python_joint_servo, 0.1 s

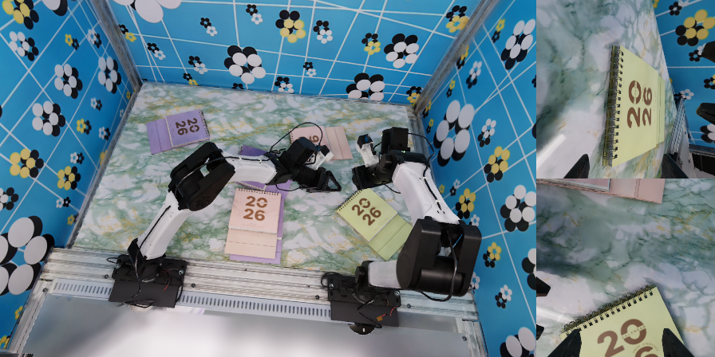R joints -2 79 55 -45 -6 -22, 310 -298 118, 38 9 -92, 34 -94 5, 58. L joints -51 133 89 7 37 -48, 292 -212 66, -6 -87 -49, -34 -44 83, 53. Camera -160 -27 883, 50 2 -87, 9 -100 3
right.servo_j([-0.029, 1.377, 0.964, -0.790, -0.106, -0.385])
right.gripper.move(0.058)
left.servo_j([-0.890, 2.316, 1.556, 0.117, 0.640, -0.832])
left.gripper.move(0.053)

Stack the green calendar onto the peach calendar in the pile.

right.servo_j([-0.037, 1.348, 0.942, -0.779, -0.108, -0.380])
left.servo_j([-0.926, 2.370, 1.618, 0.182, 0.669, -0.901])
left.gripper.move(0.052)
